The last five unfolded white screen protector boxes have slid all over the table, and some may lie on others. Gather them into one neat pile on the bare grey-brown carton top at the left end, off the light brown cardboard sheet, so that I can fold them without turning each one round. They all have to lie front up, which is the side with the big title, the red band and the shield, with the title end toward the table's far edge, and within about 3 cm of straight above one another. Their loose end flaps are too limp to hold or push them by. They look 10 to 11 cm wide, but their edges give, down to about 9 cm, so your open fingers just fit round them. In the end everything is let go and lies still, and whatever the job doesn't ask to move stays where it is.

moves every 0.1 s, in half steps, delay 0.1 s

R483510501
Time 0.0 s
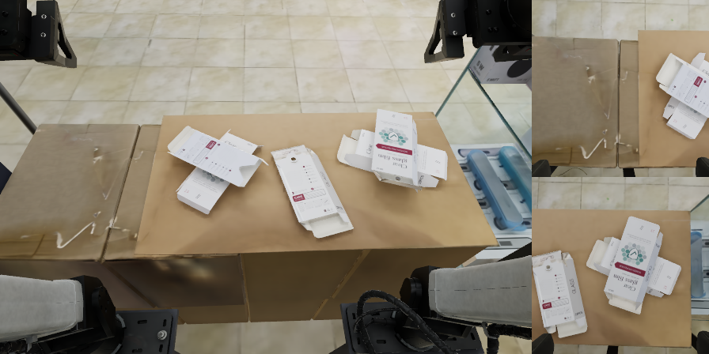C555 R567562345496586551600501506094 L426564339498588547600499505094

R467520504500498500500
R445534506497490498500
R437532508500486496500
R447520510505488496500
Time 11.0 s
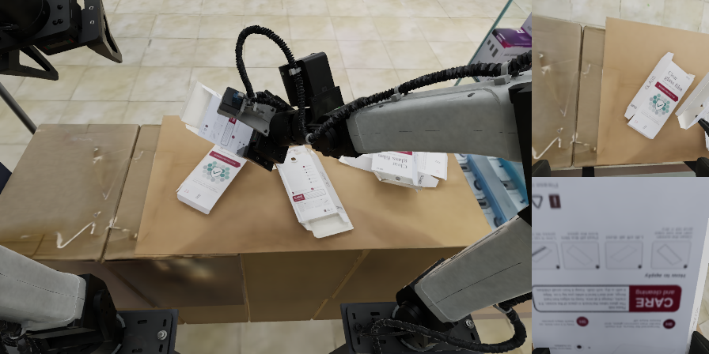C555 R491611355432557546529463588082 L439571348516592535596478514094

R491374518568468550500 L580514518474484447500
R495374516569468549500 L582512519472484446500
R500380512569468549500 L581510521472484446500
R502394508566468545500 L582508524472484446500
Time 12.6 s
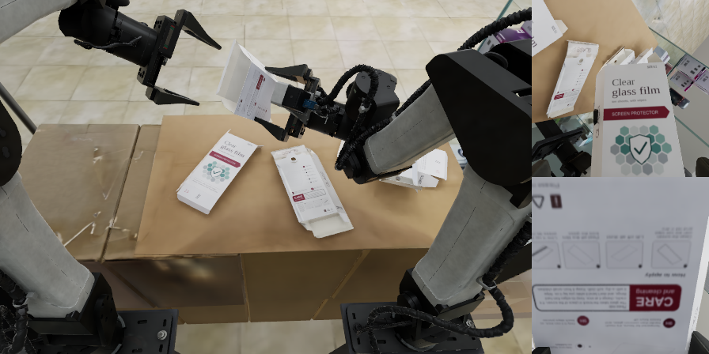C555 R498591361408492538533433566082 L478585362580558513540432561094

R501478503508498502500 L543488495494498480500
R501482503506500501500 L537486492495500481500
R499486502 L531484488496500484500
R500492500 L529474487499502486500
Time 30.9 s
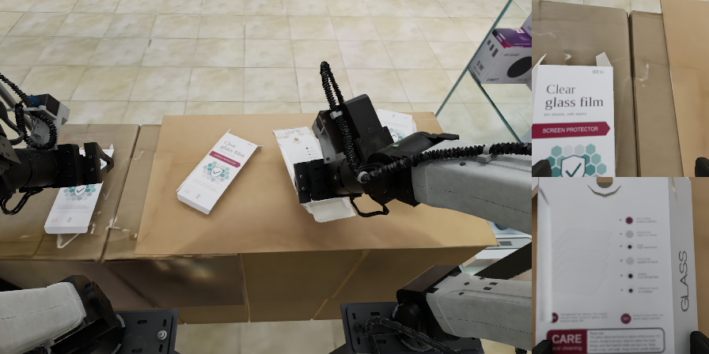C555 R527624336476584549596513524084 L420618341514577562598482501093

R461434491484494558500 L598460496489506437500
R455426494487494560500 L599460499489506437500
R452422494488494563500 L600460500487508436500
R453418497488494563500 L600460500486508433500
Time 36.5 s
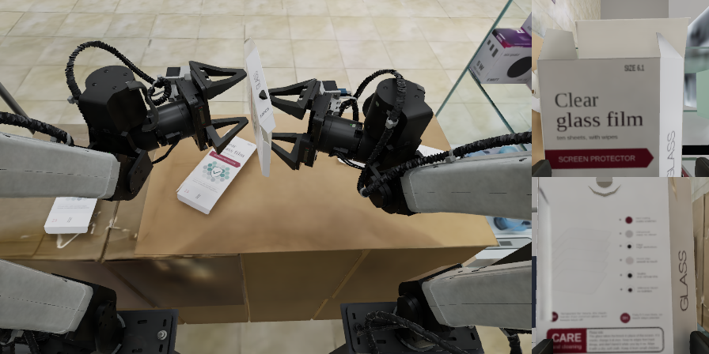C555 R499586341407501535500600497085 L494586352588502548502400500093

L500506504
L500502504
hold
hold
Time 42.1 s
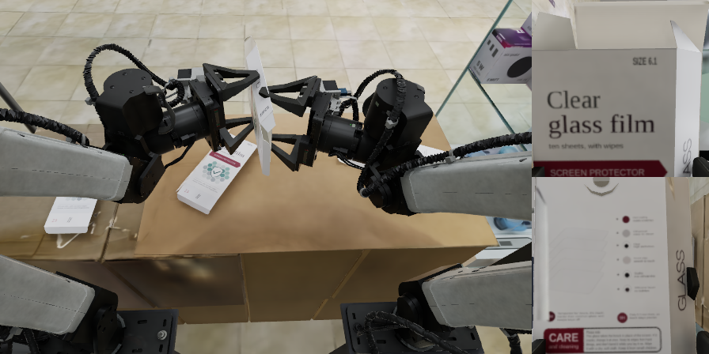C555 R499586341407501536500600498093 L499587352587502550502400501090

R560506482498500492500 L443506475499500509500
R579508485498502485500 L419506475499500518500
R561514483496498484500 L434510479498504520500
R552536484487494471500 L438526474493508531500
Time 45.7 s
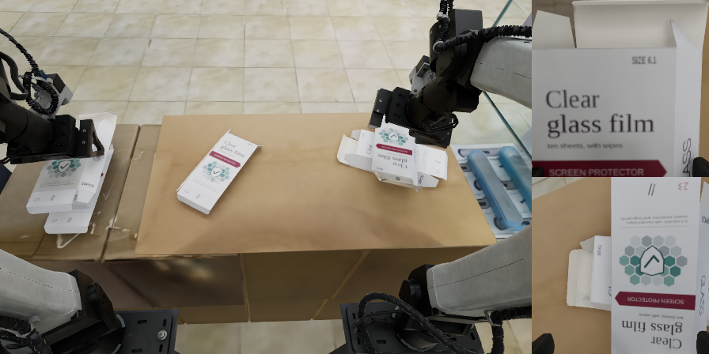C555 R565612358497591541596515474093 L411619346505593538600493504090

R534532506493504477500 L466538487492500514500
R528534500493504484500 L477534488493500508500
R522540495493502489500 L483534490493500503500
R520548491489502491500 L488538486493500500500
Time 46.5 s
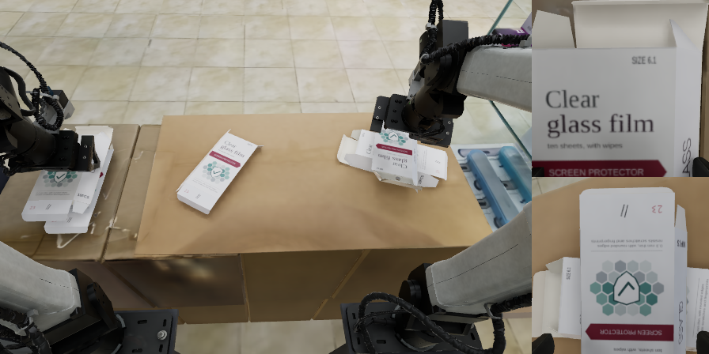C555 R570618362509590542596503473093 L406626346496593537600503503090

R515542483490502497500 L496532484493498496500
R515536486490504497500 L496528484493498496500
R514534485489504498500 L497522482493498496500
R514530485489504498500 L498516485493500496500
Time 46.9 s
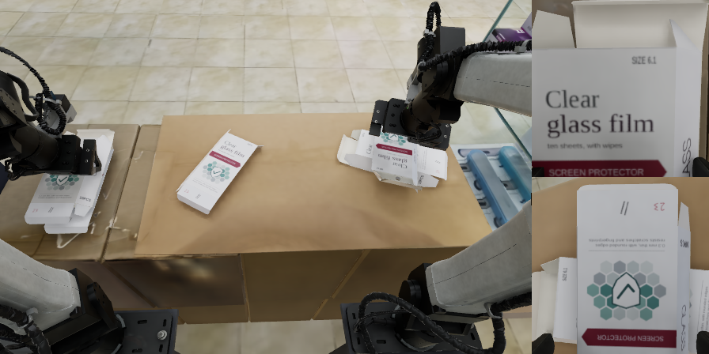C555 R570620362509590542597503474093 L405629346496593537600503503090

R515528483488504497500 L499514483493500496500
R513528482488504497500 L499516483491500495500
R514528480488504497500 L500516481491498495500
R512522484489504498500 L503514483491500495500
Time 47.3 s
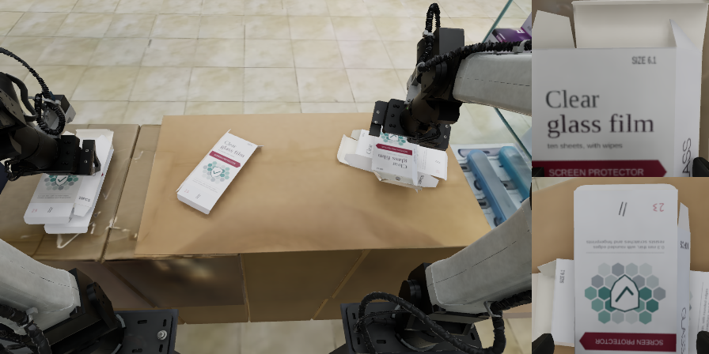C555 R571621362509590542596502474093 L405629346496593537600503503090

R508514486492502498500 L506508487493500496514
R503508490 L507506488493500496504
R501504491 L506506490495500497500
R498504492 L505504491
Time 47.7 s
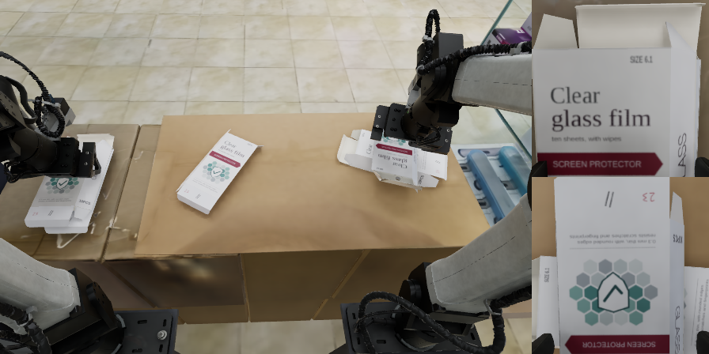C555 R572623361511591539596500472093 L405630345496593535600502504093

R498504492 L504502493
R498504492 L503502495
R497504493
R499502495
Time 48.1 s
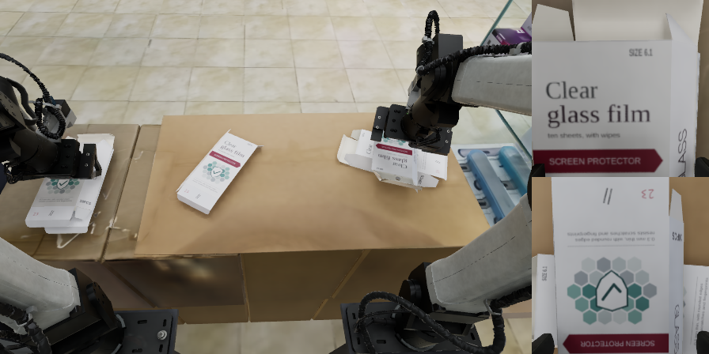C555 R572623361511592539596500472093 L405631344497594534600502503093

hold
hold
hold
hold
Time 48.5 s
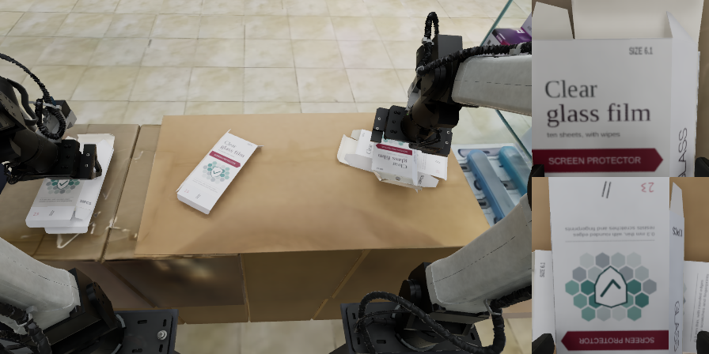C555 R572623360511592538596500472093 L405631344497594534600502503093

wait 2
R498510499497500501500 L499482502
R499520497493500503500 L499468502
R499524497492500502500 L498462503
R498522499495500501500 L495452509
R499512502 L490442517507500504500
R500508504 L488438521510500506500
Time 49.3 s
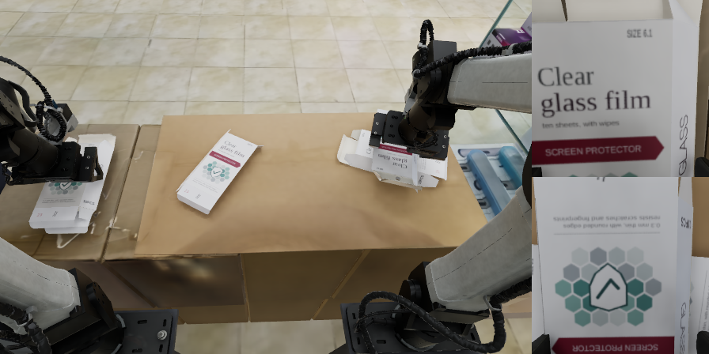C555 R572627359511594534596499472093 L406631342500596530600499504093

R499508506 L488438521510500506500
R500508507 L489444519510500506500
R500510507502500501500 L489444519510500506500
R499510509 L489444519510500506500
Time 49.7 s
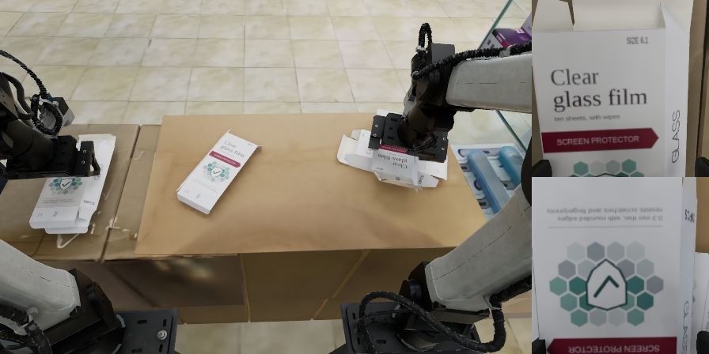C555 R572628358510594532596499472093 L406628342500596529600499504093

R499510509 L489444519512500507500
R500506512 L489448519512500507500
R500500516 L489454519512500507500
R500498519506500501500 L488458521512500507500
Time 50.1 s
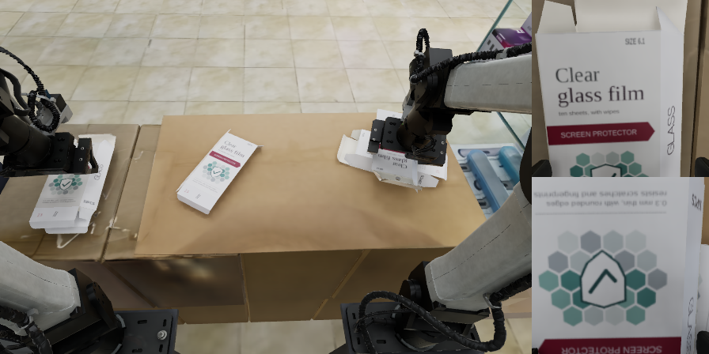C555 R572630357510595530596498472093 L406626342500596529600499504093

R500498519506500501500 L487458522512500507500
R500496519506500501500 L487458522512500507500
R500494519507500500500 L487458522512500507500
R501492517507500500500 L489464519512500507500
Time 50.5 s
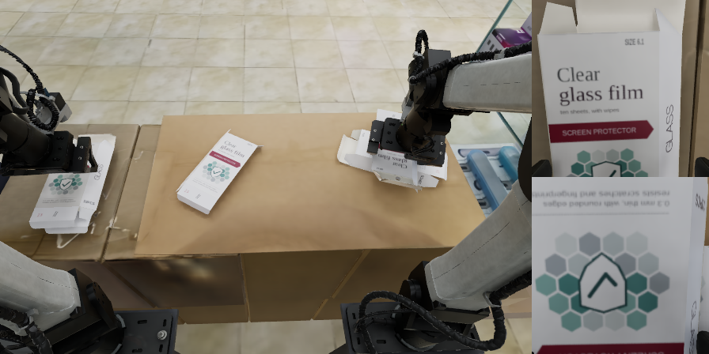C555 R572630358510595530596498472093 L406624342500596530600499504093

R499492513 L494478510507500504500
R499494509 L498494503
R499496506
R500496504
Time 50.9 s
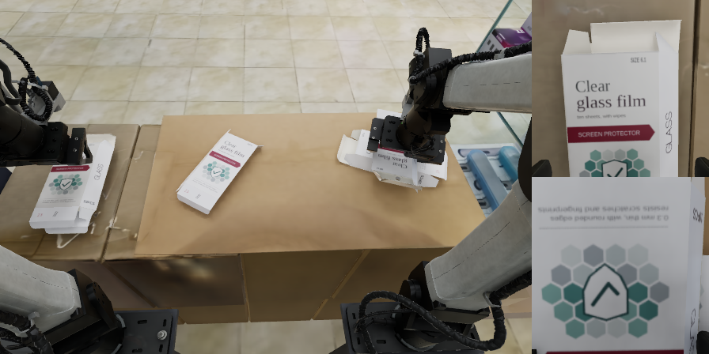C555 R572630359510594532596499472093 L405620344497594534600502504093

R500496504
R500496504
R498496503
hold
hold
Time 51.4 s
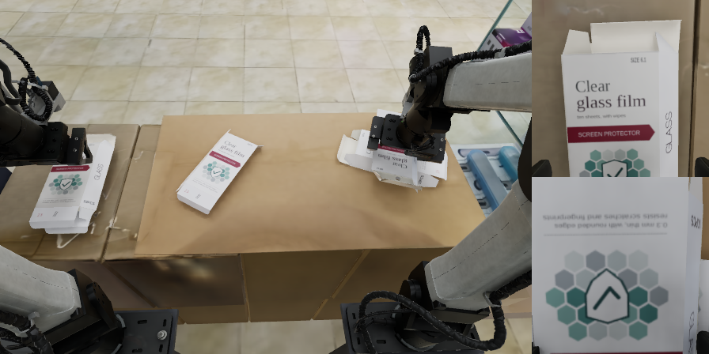C555 R572629360511594533596499472093 L405620344497594534600502504093

hold
R499500497499500502495
R501500498499500502495
R498500499499500502492
R499500497499500502492
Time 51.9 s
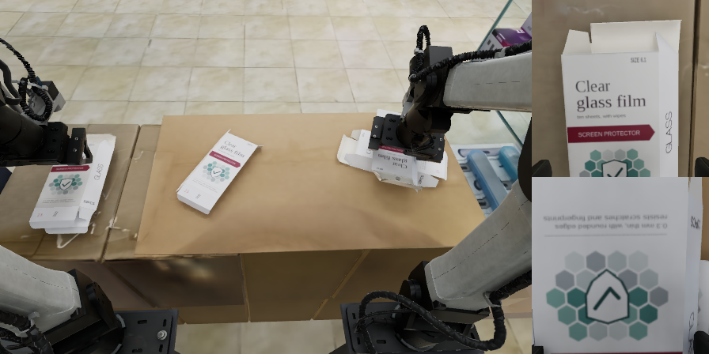C555 R572629360511594533596499472088 L405620344497594534600502504093

R499502497499500502492
R500502496499500502495
R500502496499500502495
R500484496497500501506 L511502502
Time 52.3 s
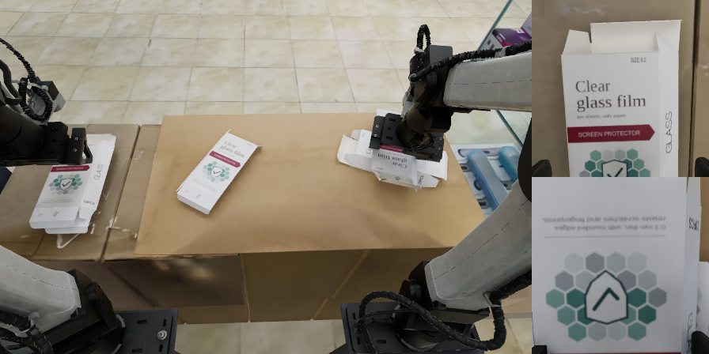C555 R572629360511594533596499472086 L405620344497594534600502504093

R500466496 L520502502
R490442494500492500500 L533504504500502500500
R479428488500482500500 L546504505500504500500
R465434477500466500500 L562504502501508498500
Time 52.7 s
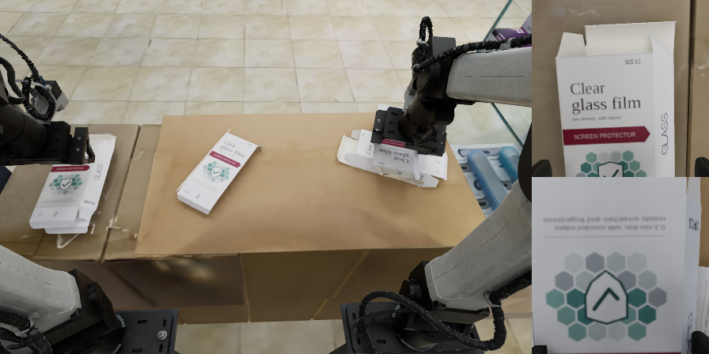C555 R572625361510594533596499473086 L407620345498594533600502502093

R455442473500454500500 L568504499503508499500
R443462470497446501500 L579502496503510499500
R436474471497442501500 L585500498503512499500
R433478471499440502500 L589498500503514499500
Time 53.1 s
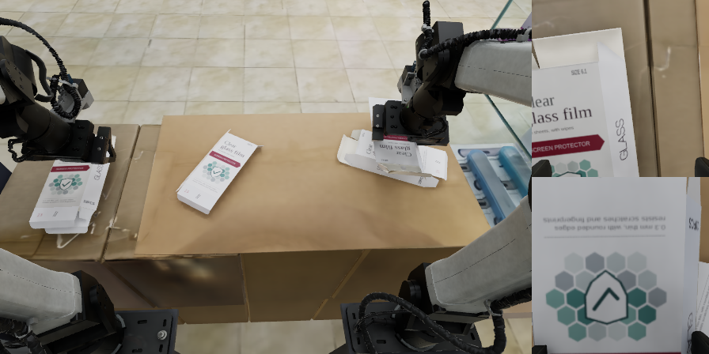C555 R567619359504594534600499491086 L418620347501594533600501493093

R433478471501440503500 L588500497503514499500
R434482470502440501500 L588502497503512499500
R434490467501440503500 L586502496503512499500
R433498464499440502500 L585502498503512499500
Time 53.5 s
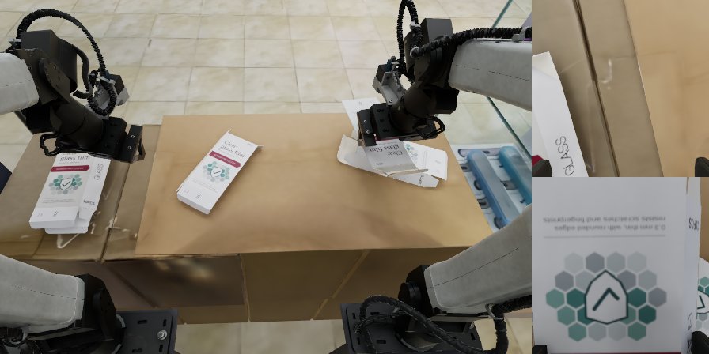C555 R559617357495594534598499519086 L432619348506594534598501481093

R435502461499440502500 L585502498503510499500
R434508458497440501500 L584502500504510500500
R435508456496440502500 L583500501504510500500
R435510456498438503500 L580500506506510501500
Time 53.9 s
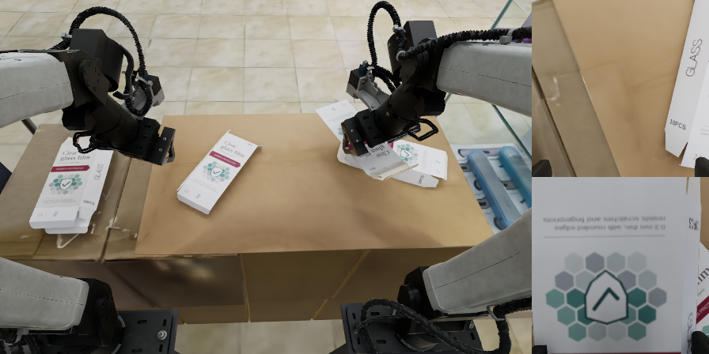C555 R550617355486594532589498545086 L447619348510594532595501470093

R437514457498438503500 L580502511507510500500
R438518456496440502500 L576504518507510500500
R437522457496440502500 L572506520507510500500
R440528457493440503500 L567508524508508498500
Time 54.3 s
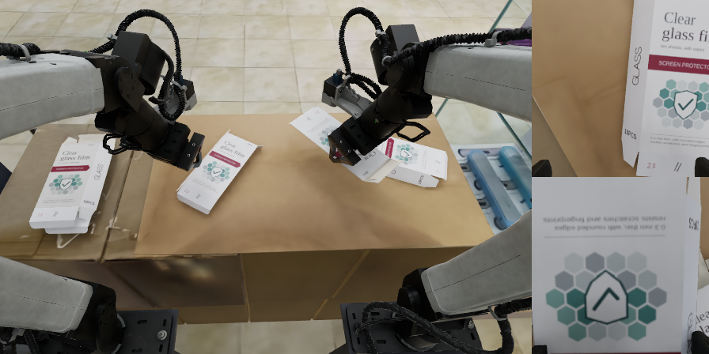C555 R541618353478593528573497568086 L460620347513594531591500460093

R441536455492440502500 L563508524511508497500
R445542455492440502500 L557514522511506497500
R447544456492440502500 L550520521508504498500
R452548459493442503500 L540526519508500498500
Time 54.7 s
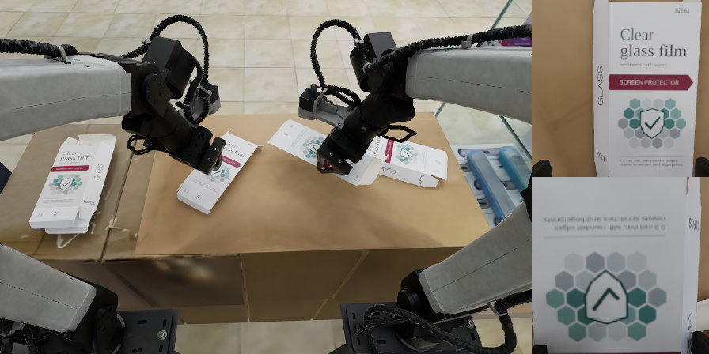C555 R533621349472594520552498585086 L469622348515594530588501453093

R456548464493446503500 L530528516508498498500
R466538470497458505500 L520520514508496498500
R474534477499470506500 L514522508505496499500
R481532481500480504500 L509528501
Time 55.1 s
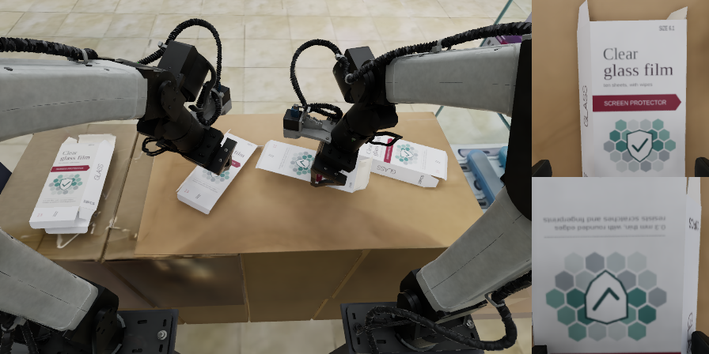C555 R529627347469594511532500595086 L473624351517593532587501451093

R483534482497486505500 L507530497
R484534481497488505500 L506532494
R485528482497490505500 L505530491
R487526483497492505500 L505530491
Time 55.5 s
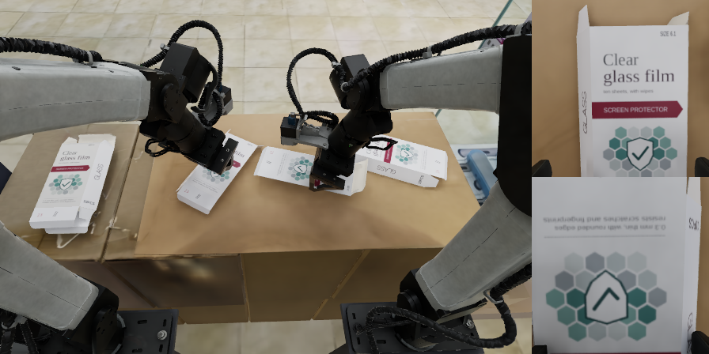C555 R528631346468594510527499596086 L474625351517593533587501452093

R487526483497492505500 L505530491
R488528481497492505500 L505530491
R488524481497494505500 L505530491
R488518481497494505500 L505526491
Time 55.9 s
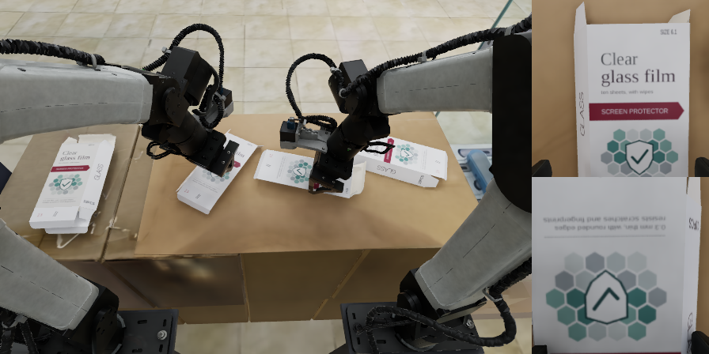C555 R528633346468594510526499596086 L474626351517593533587501452093

R487514483497494505500 L504524493
R488512481495494504500 L502522492
R489512479495494504500 L502522492
R489512479495494504500 L502522492
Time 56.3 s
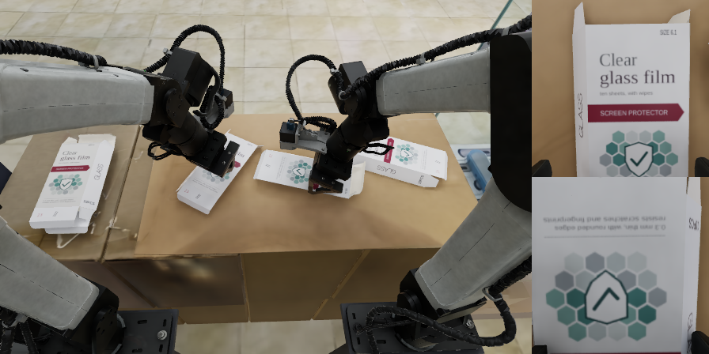C555 R527634347468594511526498597086 L474627351517593533588501452093

R491510480495496504514 L502518492
R493506489496496502508 L502510497
R496502495499498502506
hold
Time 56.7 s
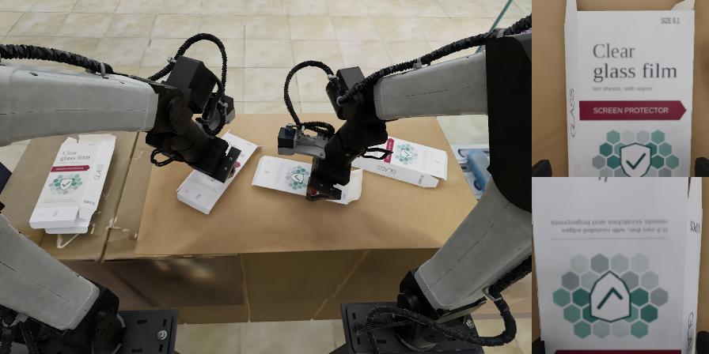C555 R526635344466594508524501597093 L474629350516593533588501453093

hold
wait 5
L498512496496500502500
L497522493493500503500
L495528492491500504500
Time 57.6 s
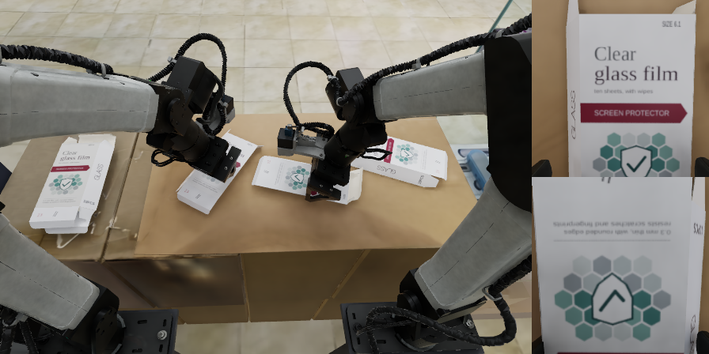C555 R526635344466594508524501597093 L474630350516593533588502453093

L497524493493500503500
L498518499
L501516503497500501500
L502514504
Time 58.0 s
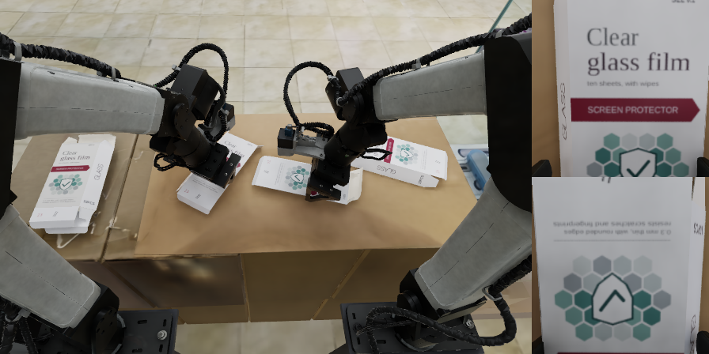C555 R526635344466594508524501597093 L474634349514595529588501453093

L502514504
L502510504
L503508502
L502506501
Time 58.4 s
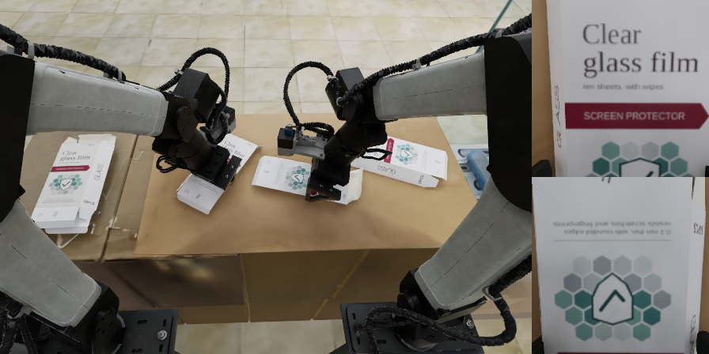C555 R526635344466594508524501597093 L474636349514595528588501453093

hold
hold
hold
hold
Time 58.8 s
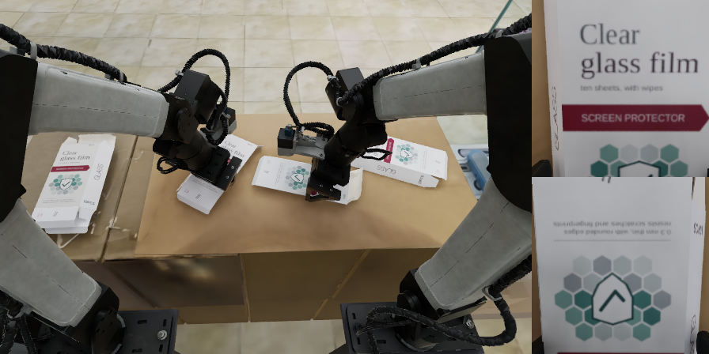C555 R526635344466594508524501597093 L474636349514595529588501453093

L500502500497500501495
L500502500497500501495
L500500500500500500492
L500498500500500500492
L499498502500500500495
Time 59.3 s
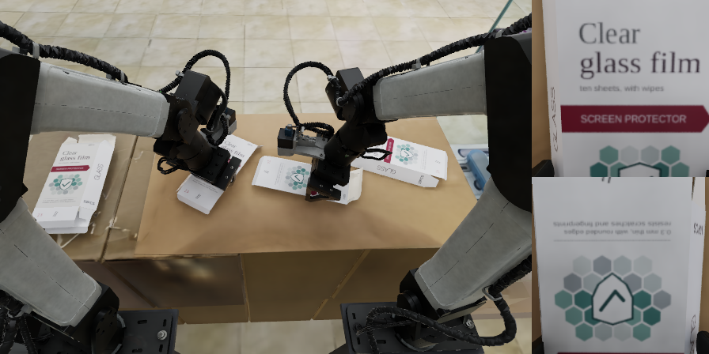C555 R526635344466594508524501597093 L474637349514595528588501453090

L500498500500500500495
R500486500 L500482500500500500506
R500472500 L500464500
R502448501 L488436500
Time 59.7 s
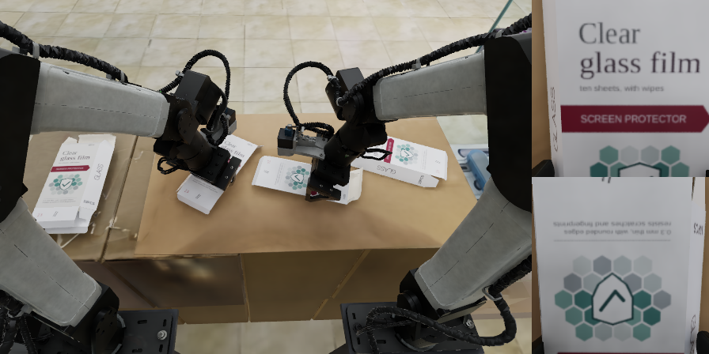C555 R526635344466594508524501597093 L474637349514595528588501453089

R502424501 L478410498500496500500
R517414510502502501500 L454402495503490499500
R532420512500504500500 L431406491505484499500
R546434509 L416424484503482499500
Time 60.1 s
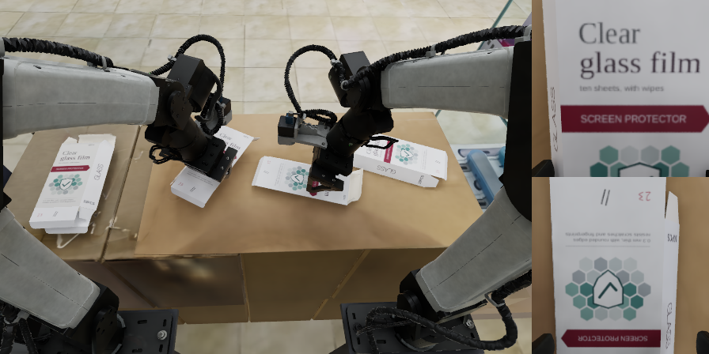C555 R526627346465593510523498597093 L471629349513595528590501456089

R559448510496506500500 L413440478500484500500
R565452512 L414450476499486502500
R564454513499504502500 L416456473500488500500
R564458518 L417460471500488500500
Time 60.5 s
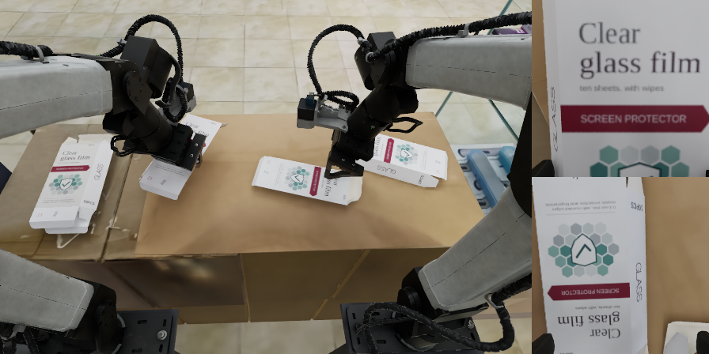C555 R536621349467594511528499596093 L456621348508595530595502469089

R564464518500500504500 L416464468501490498500
R564470518497500505500 L420470466499490497500
R564482518494500506500 L422476462499492497500
R562490517494500506500 L423480461498492496500
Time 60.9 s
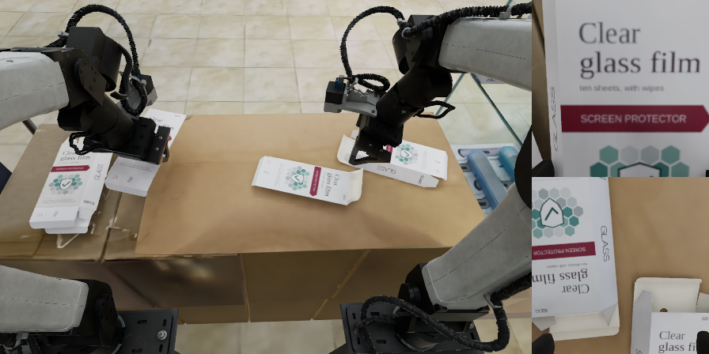C555 R547615354468593515531495595093 L441617346503595532598503480089

R561496516493500508500 L428482461498492496500
R559498515494500506500 L427486463499492497500
R558500516494500506500 L427486465500492496500
R554502514496500507500 L430484469502494497500
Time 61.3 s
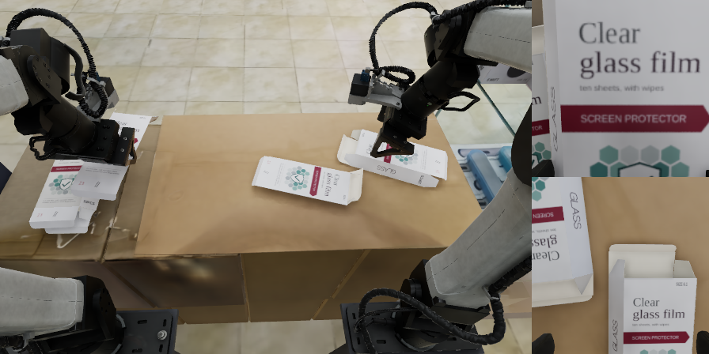C555 R558615358468593516534495594093 L427617342500595531600503491090

R553510513495502509500 L431490470502494497500
R551514512495502509500 L434494474504494498500
R539514509495500509500 L449494481504496498500
R532518505496500507500 L457506486502498497500
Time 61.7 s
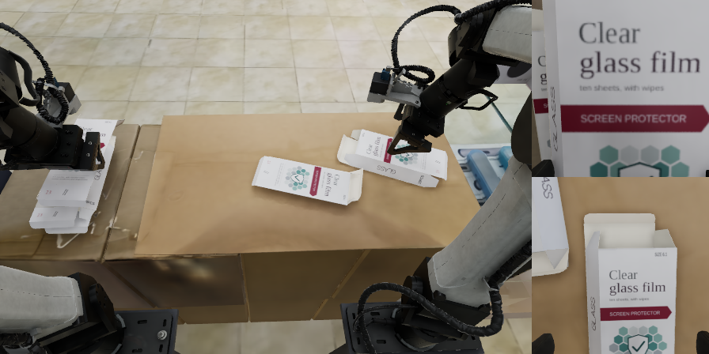C555 R568617361468593517536496593093 L413617338496595531600503502090

R526518504496500507500 L467514492503502495500
R522520506498500508500 L470516496505502496500
R516516508499500506500 L478508501507504497500
R512516507499500506500 L491512504508506498500
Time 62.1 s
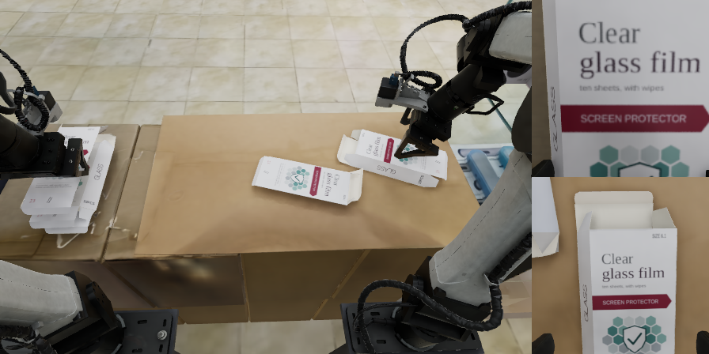C555 R572620360468593515536498593093 L406619336496596529600502506090

R508516510 L500518504507506497500
R511518509 L501520503507506497500
R509520508 L500518504507504497500
R508518507 L499512506507504500500
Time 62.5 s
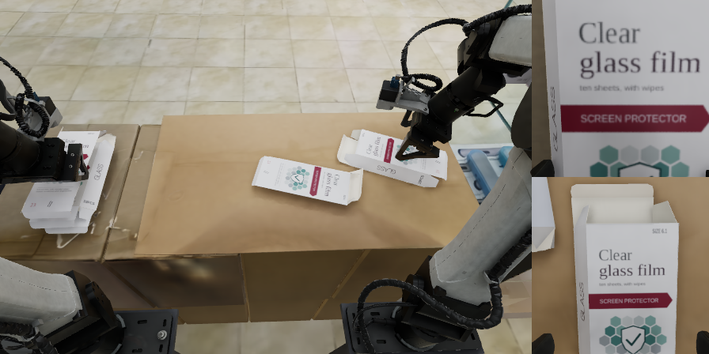C555 R573622361468593515536498593093 L406622335496596529600502505090

R505522503 L499512506507504500500
R506524501499502506500 L500514504505504499500
R505528499499502506500 L500514504505504499500
R505524499499502506500 L501510503505504499500
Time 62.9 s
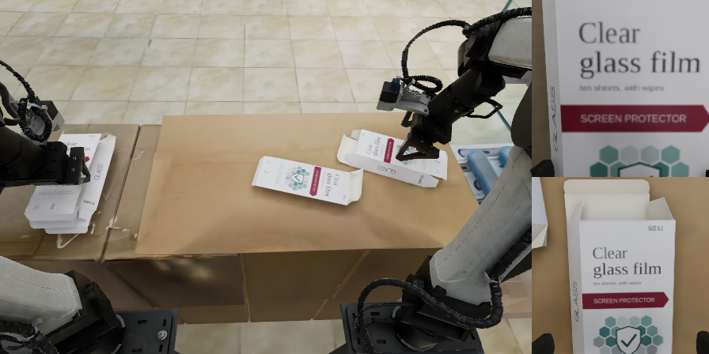C555 R573623361468593516536497593093 L405624336496595530600502505090

R503518499499502506500 L501504503505504499500
R502514501499500506500 L501500503505504499500
R502514501498500508500 L501498503505504499500
R501514498496502507500 L502498501504504498500
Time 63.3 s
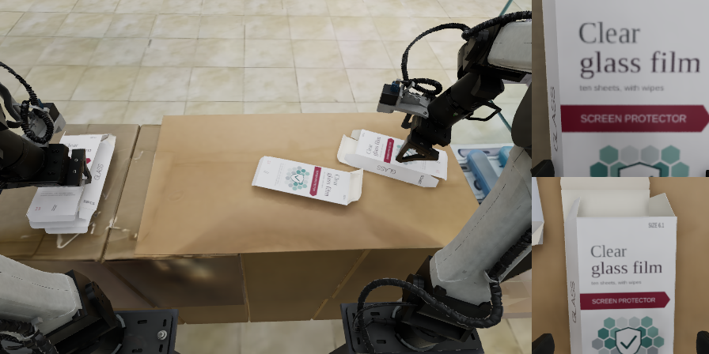C555 R574624361468593516536496593093 L405625336496595530600503505090

R501512498496502507500 L502500501504504498500
R501508498497502505500 L503498502504504498514
L503498502504504498505
hold
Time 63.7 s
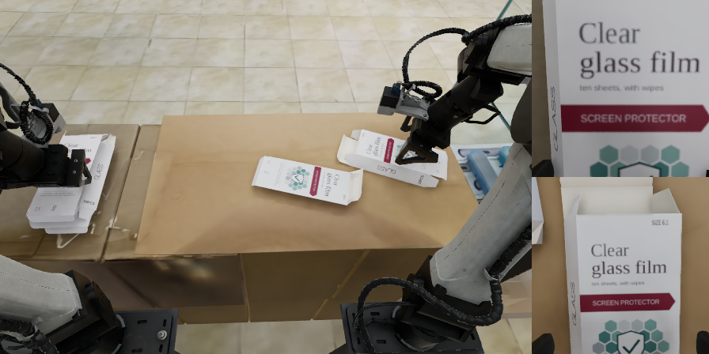C555 R574626361466593515536498593093 L405626336497595531600502504092

hold
hold
hold
hold
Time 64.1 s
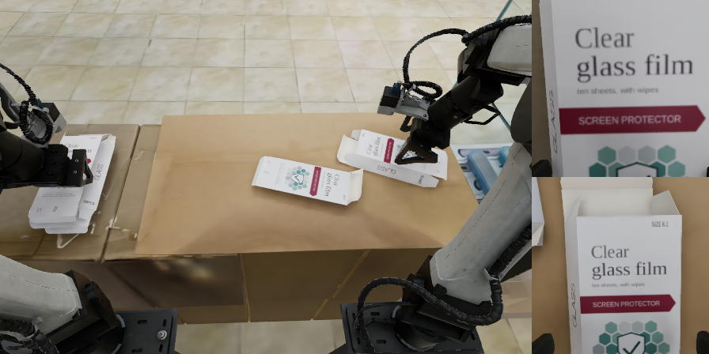C555 R574626361465593515537499593093 L406625336498595532600501503093

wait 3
R502506501
R500512500
R500512500
R500514500
R500518500
R501520498
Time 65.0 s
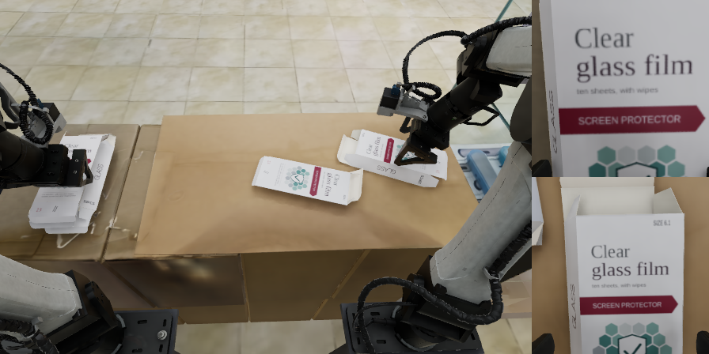C555 R574626361465593515537499593093 L406625336498595532600501503093

R499522497
R499518497
R499514497
R499512497
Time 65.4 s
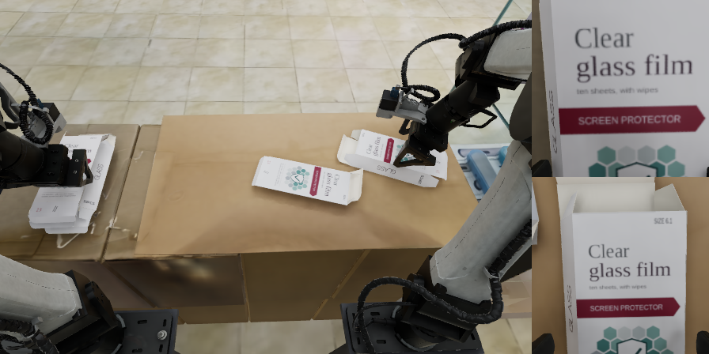C555 R574628361465593515537499593093 L406625336498595532600501503093

R499512497
R499510497
R498510496
R499508497
